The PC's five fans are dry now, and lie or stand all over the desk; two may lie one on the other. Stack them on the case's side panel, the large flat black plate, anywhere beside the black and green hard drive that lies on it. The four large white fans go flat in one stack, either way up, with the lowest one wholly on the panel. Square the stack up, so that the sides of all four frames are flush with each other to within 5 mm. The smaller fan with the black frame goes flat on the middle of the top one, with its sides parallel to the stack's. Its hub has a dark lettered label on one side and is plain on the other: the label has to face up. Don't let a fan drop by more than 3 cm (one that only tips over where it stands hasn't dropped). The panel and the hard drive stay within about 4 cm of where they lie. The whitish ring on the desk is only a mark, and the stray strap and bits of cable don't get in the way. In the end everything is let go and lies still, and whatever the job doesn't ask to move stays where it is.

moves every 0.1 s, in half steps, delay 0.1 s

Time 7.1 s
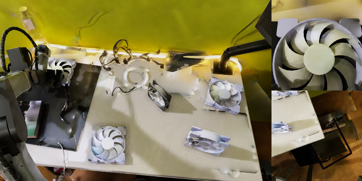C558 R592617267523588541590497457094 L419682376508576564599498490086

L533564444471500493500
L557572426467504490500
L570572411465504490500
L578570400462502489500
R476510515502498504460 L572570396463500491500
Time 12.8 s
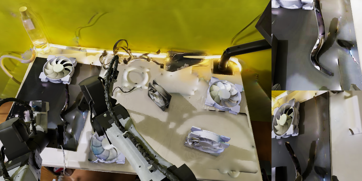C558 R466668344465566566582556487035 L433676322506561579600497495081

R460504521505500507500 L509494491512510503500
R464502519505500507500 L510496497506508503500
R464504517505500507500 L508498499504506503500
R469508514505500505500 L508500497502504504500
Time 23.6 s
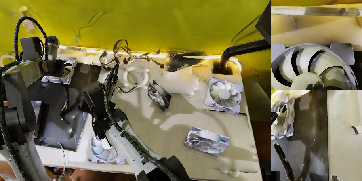C558 R465677346463565566579559487035 L424682387507576565599501488008

R500454498506496503500 L556596394452504486500
R500454498506496503500 L555596388452502486500
R500454498506496503500 L551596391452502486500
R500454498506496503500 L549596393452504486500
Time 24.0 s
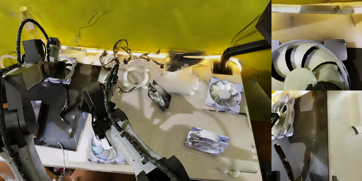C558 R465677346462565566580559487035 L427682385507575565599500488008

R500458498506496503500 L552596385450502488500
R502468498504498503500 L549596387450502488500
R504486498 L547596389450502488500
R504506498 L540596398450502488500
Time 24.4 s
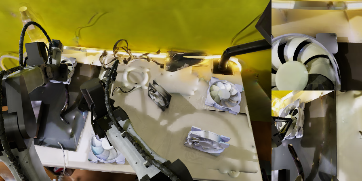C558 R464670346460561568578561491035 L429682383507575565599501489008

R506510499 L544596384450502488500
R504508500 L544596384450502488500
R504508500 L542596386450502488500
R504508500 L537594395450502488500
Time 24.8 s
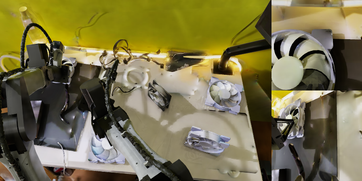C558 R464670346460561568578561491035 L430682381507575565599501489008

R504510500 L542596382450502488500
R504508500 L542596382450502488500
R504508500 L540596384450502488500
R504508500 L535594395450502488500
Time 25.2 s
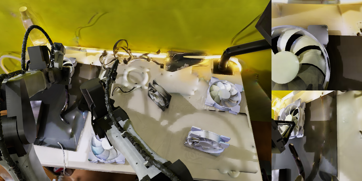C558 R464670346460561568578561491035 L431682379507575565599500489008

R504508500 L539594378450500490500
R506508499 L537594379448502490500
R504508500 L536596383448502490500
R504506501 L535594377448500490500
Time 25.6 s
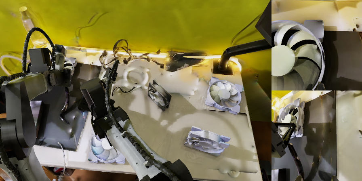C558 R464670345460562568579561491035 L433682376507575565599500489008

L535594379450500490500
L534594381448500490500
L529594394450502490500
L531594377450500490500
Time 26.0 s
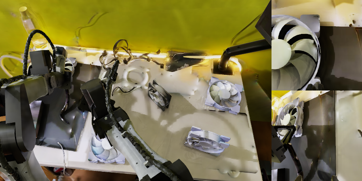C558 R464671345460562567579561490035 L434682374507575565599500489008

L531594377450500490500
L530594381448500490500
L527594392448500490500
L529592378449500492500
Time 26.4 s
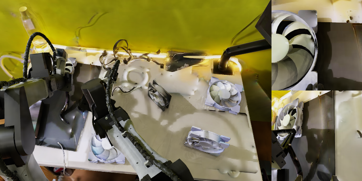C558 R465671346460562567579561490035 L434682372507575566599500489008

L529594378449500492500
L530594379448500490500
L525592390448500490500
L527592376449500492500
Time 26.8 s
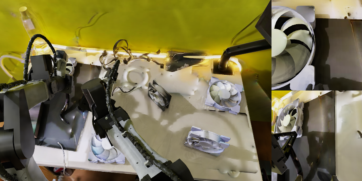C558 R464671346460562568578561490035 L435682370506575565599500490008

L527592376449500492500
L525592378449500492500
L519544411471500495500
L520542399473498495500
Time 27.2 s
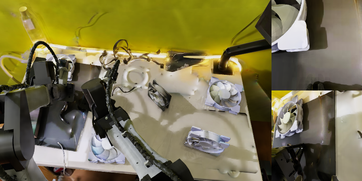C558 R464670346460562568578561490035 L436689362507582557600498490008

L520540381473498495500
L515540379473498495500
L512538382473498497500
L509538394473498497500
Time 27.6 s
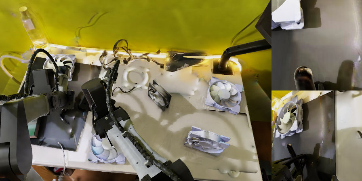C558 R464671346460562568578561490035 L438689353506582557600498491008

L508538404473498497500
L506536421475498497500
L505536429475500497500
L504524449483500496500
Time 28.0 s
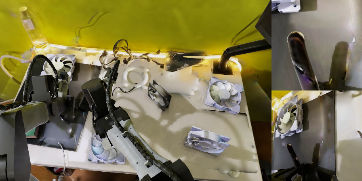C558 R464671346460562568578561490035 L438689348506582557600499492008

L502512466490500497500
L500490486500500498500
L498472500508502499500
L497456512514502500500
L497444523518502502500
L499442524520502502500
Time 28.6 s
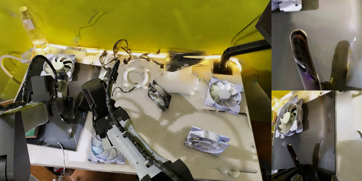C558 R464671346460562568578561490035 L438689348506582557600498492008

L499434522518502502540
L500432518516502502540
L502432514514504500540
L501438510512504501533
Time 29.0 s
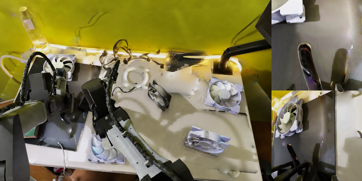C558 R464671346460562568578561490035 L437684350505580560600500492051

L502446504508504499524
L502450502508502499508
L502450502508502499500
L502448502508502499500
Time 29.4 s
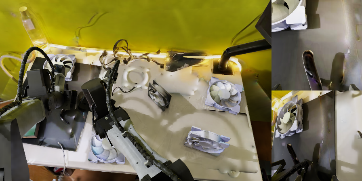C558 R464671346460562568578561490035 L437680351505579561600500492079

L502452502508504501500
L502458504510504501500
L502464502510502499500
L502466502508502499500
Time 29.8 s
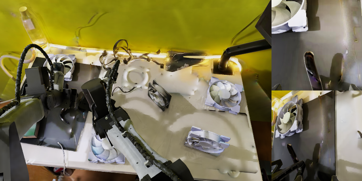C558 R464671346460562568578561490035 L437678351505579561600500492079

L502466502508502499500
L502466504510504501500
L502464504510504501500
L503464506510502501500
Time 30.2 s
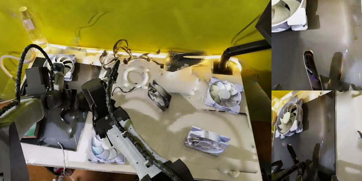C558 R464671346460562568578561490035 L437679351505580560600499492079

L503464506510502501500
L503464506510502501500
L501464506510502501500
L501464506510502501500
L503468506510504501500
L502476504508504499500
L502478504508502499500
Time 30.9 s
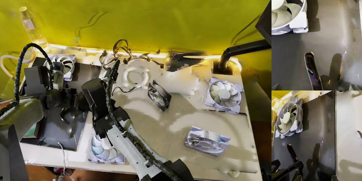C558 R464671346460562568578561490035 L437677351505579561600500492079

L502478504508502499500
L502478504506502499500
L502478504506502499500
L502478504508502499500
L502478504508502499500
L502478504508504499500
L502478504508504499500
L502476504508504499500
L502478504508502499500
L502478504508502499500
L502478504506502499500
L497478525507516509460
L491480545507528521460
L486484564506538530460
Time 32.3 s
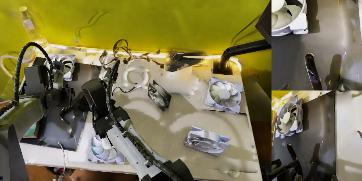C558 R464671346460562568578561490035 L437676353505578562599502490051

L484498564502544534460
L485506558500546534468
L485506556498546536493
L485504556498548536500
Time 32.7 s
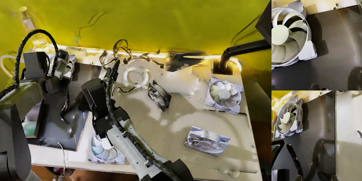C558 R464671346460562568578561490035 L434674365505578563594517472000

L485504556498548536500
L485506554498548536500
L485510554498548536500
L485510554496548537500
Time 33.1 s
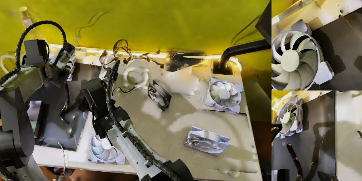C558 R464671346460562568578561490035 L431673377505578563582533453000

L485512554497548539500
L482510553497548539500
L482512551497546539500
L482514551494546537500
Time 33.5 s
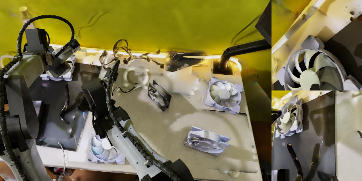C558 R464671346460562568578561490035 L429673389504578562562547437000

L480516551494546537500
L480516551494546537500
L482518549492546537500
L482520547493546539500
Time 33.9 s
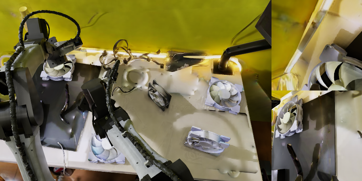C558 R464671346460562568578561490035 L427673400503578562538557427000

L482520547493546539500
L485530540490544535500
L488536534488538530500
L492538517487528522500
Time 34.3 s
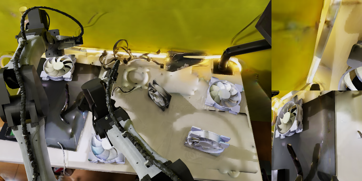C558 R464671346460562568578561490035 L424672412501578563511562423000

L498546498485520512500
L501548488485512506500
L503546490486508502500
L501536494490504501500
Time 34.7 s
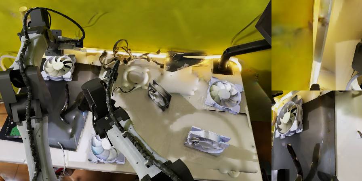C558 R464671346460562568578561490035 L424677414501580559500559420000

L503532494492504501500
L503530494492504499500
L503532496492504499500
L504538498492502499500
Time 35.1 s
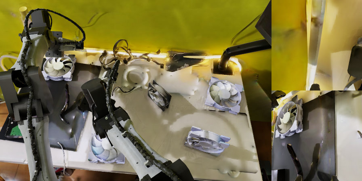C558 R464671346460562568578561490035 L423679414500582558499558418000

L505538495492502499500
L503530494492502499500
L503522494494502499500
L501516496
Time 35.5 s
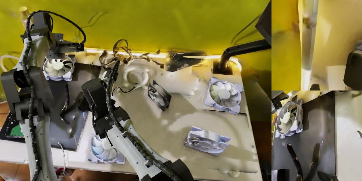C558 R464671346460562568578561490035 L423682414500583556499556417000

L503514496
L503514496
L505516493
L503518494
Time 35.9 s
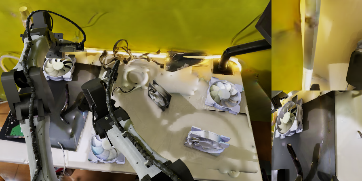C558 R464671346460562568578561490035 L423682414500583556499556417000

L503518494
L503518494
L503518494
L505518493
L505518493
L503518494
L503518494
L503518494
L505518493
L503518494
L503520494
L503518494
L505518493
L505518493
L503518494
L503518494
L503518494
L505518493
L505526493
L505532493
L504530483
L503530471
L503520455492504499500
L502490447490502499500
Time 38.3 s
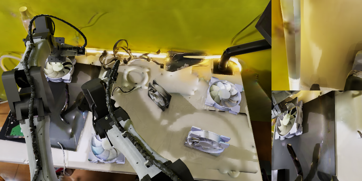C558 R464671346460562568578561490035 L424688412500584555499555416000

L500486436486502500500
L498486432484502500500
L495486426482500500500
L495486426480500500500
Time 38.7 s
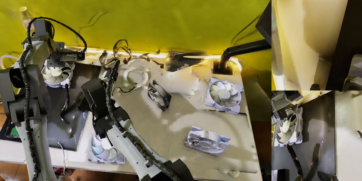C558 R464671346460562568578561490035 L424688405501587550497550413000

L495486440484500500500
L494490438482500498500
L495490442484500500500
L497490440484500500500
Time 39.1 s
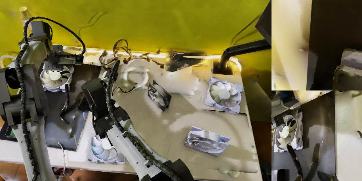C558 R464671346460562568578561490035 L424688399501589545498545411000

L498490450486500500500
L498488454488500499500
L499490456488502499500
L498488454488502499500
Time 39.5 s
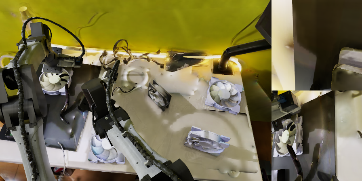C558 R464671346460562568578561490035 L423688395500591541498541409000

L497488456488500499500
L499488456488500499500
L498488454488500499500
L499488460490500499500
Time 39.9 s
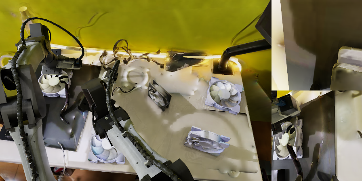C558 R464671346460562568578561490035 L423688392500592539498539408000

L500488466492500499500
L499488472494500499500
L499488472494500499500
L499488474494502499500
L499488474494502499500
L499488474494502499500
L499488474494500499500
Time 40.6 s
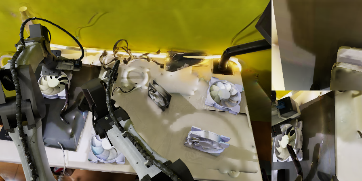C558 R464671346460562568578561490035 L423688390500593537497537407000

L499488474494500499500
L500488480
L502488484
L502488486
